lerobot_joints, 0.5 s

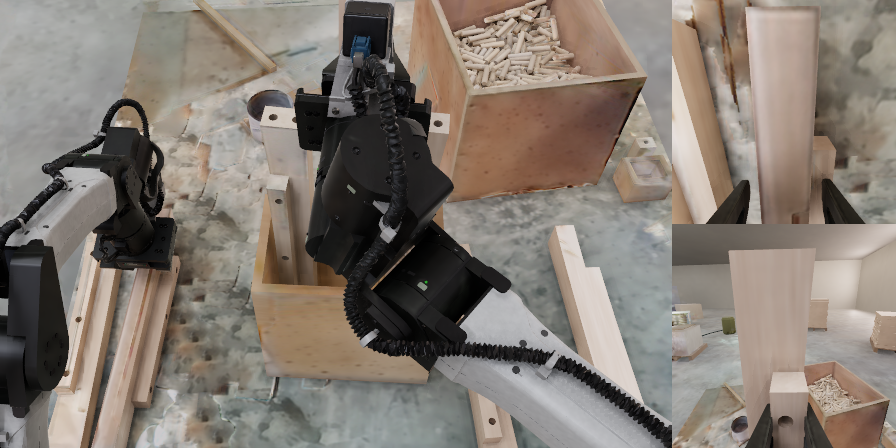R joints 54 102 108 10 55 -14, 392 1 512, 99 -4 16, -5 -100 1, 20. L joints 1 125 99 -54 0 -1, 460 313 41, 17 1 -99, 4 -100 0, 50. Camera -71 -8 882, 60 5 -80, 9 -100 0
{"right_j1.pos": 53.7, "right_j2.pos": 102.2, "right_j3.pos": 108.2, "right_j4.pos": 10.3, "right_j5.pos": 55.2, "right_j6.pos": -14.0, "right_grip.pos": 21, "left_j1.pos": 1.5, "left_j2.pos": 125.4, "left_j3.pos": 98.9, "left_j4.pos": -53.7, "left_j5.pos": -0.3, "left_j6.pos": -1.0, "left_grip.pos": 54}

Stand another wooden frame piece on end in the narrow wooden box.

{"right_j1.pos": 53.6, "right_j2.pos": 100.0, "right_j3.pos": 98.7, "right_j4.pos": 18.6, "right_j5.pos": 55.1, "right_j6.pos": -13.9, "right_grip.pos": 0, "left_j1.pos": 1.6, "left_j2.pos": 124.5, "left_j3.pos": 101.0, "left_j4.pos": -56.6, "left_j5.pos": 0.1, "left_j6.pos": -1.0, "left_grip.pos": 0}
